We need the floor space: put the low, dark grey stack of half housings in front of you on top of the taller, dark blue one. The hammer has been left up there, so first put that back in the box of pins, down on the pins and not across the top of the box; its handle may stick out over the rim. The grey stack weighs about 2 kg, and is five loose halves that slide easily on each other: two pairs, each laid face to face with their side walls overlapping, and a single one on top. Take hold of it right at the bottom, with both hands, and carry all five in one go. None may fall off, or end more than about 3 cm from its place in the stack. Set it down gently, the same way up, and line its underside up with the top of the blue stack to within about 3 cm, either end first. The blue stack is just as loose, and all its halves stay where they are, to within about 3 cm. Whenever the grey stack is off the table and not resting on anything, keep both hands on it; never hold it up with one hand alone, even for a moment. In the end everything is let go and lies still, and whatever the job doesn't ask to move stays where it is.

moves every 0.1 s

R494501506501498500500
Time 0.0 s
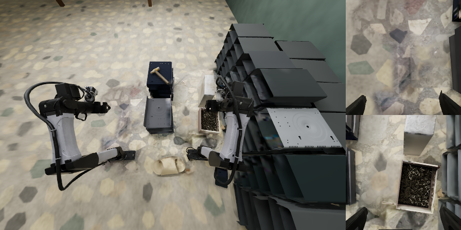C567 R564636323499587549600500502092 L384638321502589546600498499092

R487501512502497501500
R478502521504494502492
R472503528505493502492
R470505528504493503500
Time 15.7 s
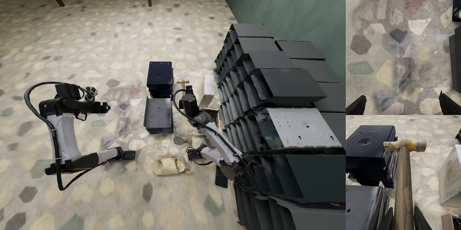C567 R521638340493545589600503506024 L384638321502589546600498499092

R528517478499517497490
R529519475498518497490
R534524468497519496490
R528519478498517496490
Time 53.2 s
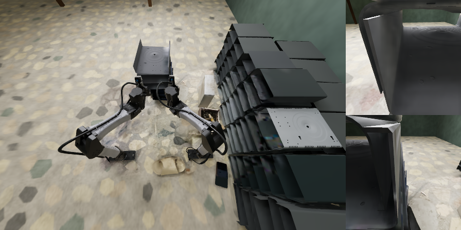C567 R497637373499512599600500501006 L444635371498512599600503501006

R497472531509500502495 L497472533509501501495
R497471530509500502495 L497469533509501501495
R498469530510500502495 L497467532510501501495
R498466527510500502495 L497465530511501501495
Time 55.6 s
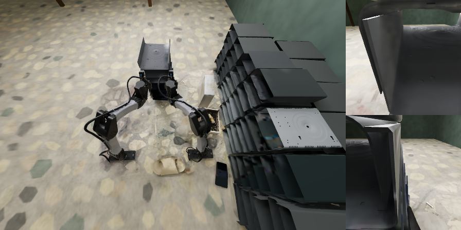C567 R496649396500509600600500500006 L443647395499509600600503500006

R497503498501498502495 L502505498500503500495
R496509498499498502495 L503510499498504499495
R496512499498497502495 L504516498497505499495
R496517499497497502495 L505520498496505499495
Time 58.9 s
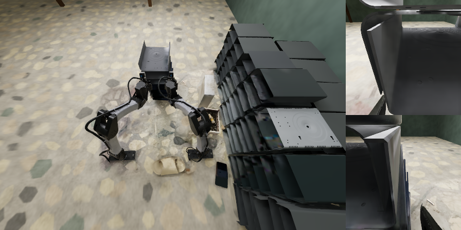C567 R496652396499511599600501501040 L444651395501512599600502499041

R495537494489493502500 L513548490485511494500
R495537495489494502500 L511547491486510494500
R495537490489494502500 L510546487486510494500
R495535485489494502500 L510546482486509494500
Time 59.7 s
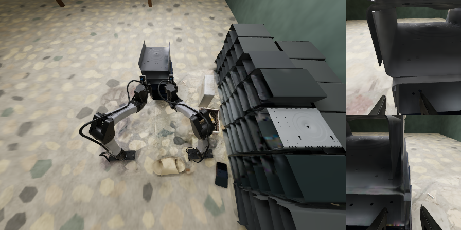C567 R495654388496515599600499505040 L445651387505515599600503494041

R501516460494498503500 L503528458491505495500
R504508458496499503500 L499523457492503496500
R504503468497500504500 L499527466492503496500
R506495465499501504500 L495520465494502497500
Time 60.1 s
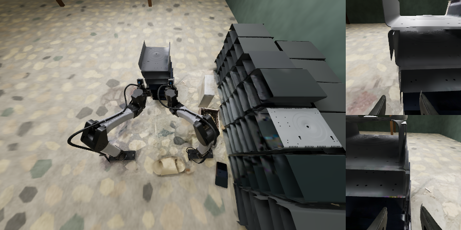C567 R495651377496514599600498505040 L444644376504510599600502496041

R509494460500502502500 L493517461495500499500
R508499465 L495522466494501499500
R506503476499501502500 L498525476493503498500
R506512485497501502500 L500537486491504499500
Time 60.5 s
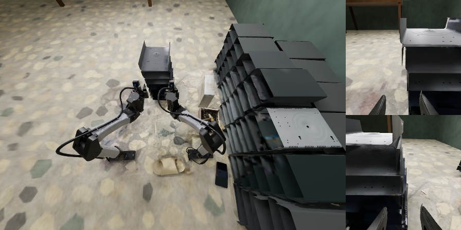C567 R497644369498509600600498502040 L441636367499504600600502501041

R503520487495500501500 L503544489489505500500
R502519488495499501500 L505543489489506499500
R502516488496498502500 L506540489490506499500
R501516490496498502500 L506540491490506498500
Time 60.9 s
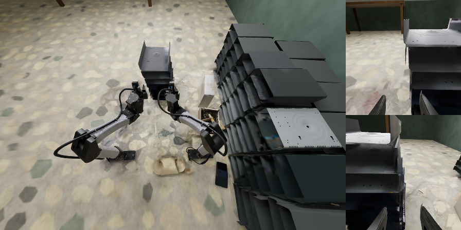C567 R498643366500508600600497500040 L440635365497503600600503503041

R500518492495498502500 L507544494489507499500
R499519494495497502500 L507546496488507498500
R499519494495497503500 L508546496489508498500
R499519494495497503500 L508545496489508498500
R499519494495497503500 L508545496489508498500
R499519494495497503500 L508545496489508498500
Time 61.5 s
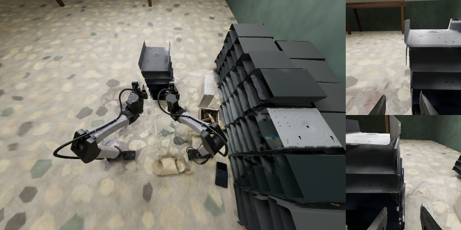C567 R499643366501508600600497500040 L440635364496503600600503504041

R499520494495497503500 L508545496489508498500
R498516496496497503500 L508545496489508498500
R497511498497497503500 L508545496489508498500
R497508498497498502500 L508544496489508498500
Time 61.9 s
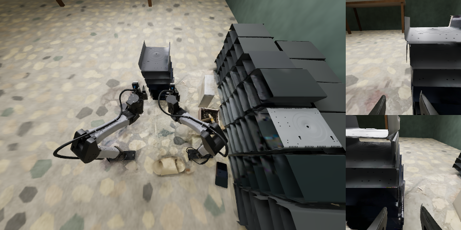C567 R499646365501510599600497500040 L440638364496505600600505504041

R497508498497498502500 L508538497490507497500
R497508498498498502500 L509526499493506496500
R496506498498497503500 L509522499494506496500
R496506498498497503500 L508521499495506496500
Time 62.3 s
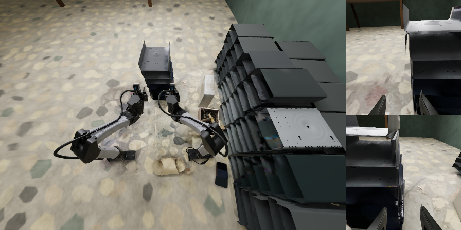C567 R499646365501511599600497500040 L440641363497508600600505503041

R496506499498497503500 L508521499495506496500
R497506499498498502500 L508521499495506496500
R497506498498498502500 L508521499495506496500
R497506499498498502500 L507521499495506496500
R496506498498497502500 L507521499495505497500
R496506499498497502500 L507517499496505497500
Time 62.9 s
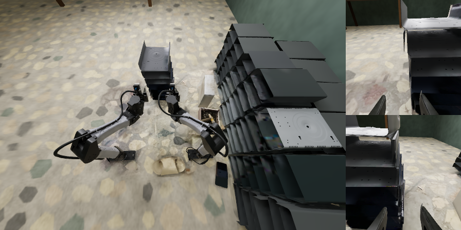C567 R499646365501511599600497500040 L440643363499509600600504501041

R496506498498497502500 L506515500496504497500
R496506498498498502500 L506515500496504498500
R497506499498498502500 L506514500496504498500
R497506499498498502500 L506515500496504498500
R497506499498497502500 L506514500496504498500
R497506499498497502500 L506514500497504498500
R497506499498498502500 L505514500497504498500
R497506499498498502500 L506514500496504498500
R497506499498498502500 L506514499496504498500
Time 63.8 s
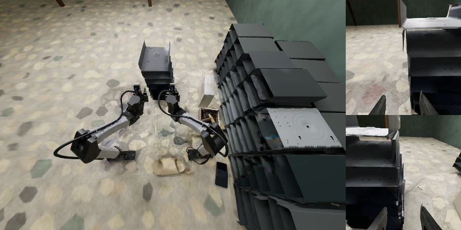C567 R499646365500511599600497500040 L441643363499510600600504500041

R497506499498497502500 L506514500497503498500
R497507499498497502500 L505514500497503498500
R497506499498498502500 L505514500497503498500
R497507499498498502500 L504514500497503498500
R497506499498498502500 L504514500496503498500
R497506499498497502500 L504514500496503498500
R497506499498497502500 L505514500497503498500
R497507499498498502500 L505513500497503498500
R497506499498498502500 L505514500497503498500
R497506499498498502500 L505514500497503498500
R497506499498498502500 L504514500497503498500
R497506499498497502500 L504514500496503498500
R497506499498497502500 L504514500496503498500
R497506499498497502500 L505514500497503498500
R497506499498498502500 L505513500497503498500
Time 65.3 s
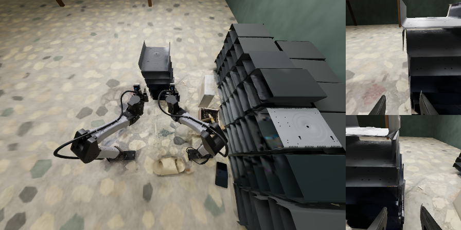C567 R499646365500511599600497500040 L441643363499510600600504500041

R498506499498498502500 L505514500497503498500
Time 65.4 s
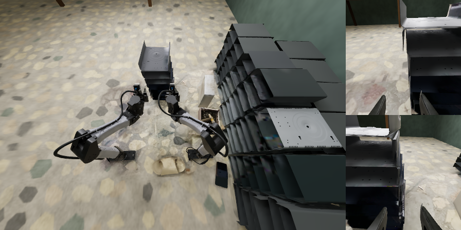C567 R499646365500511599600497500040 L441643363499510600600504500041

done
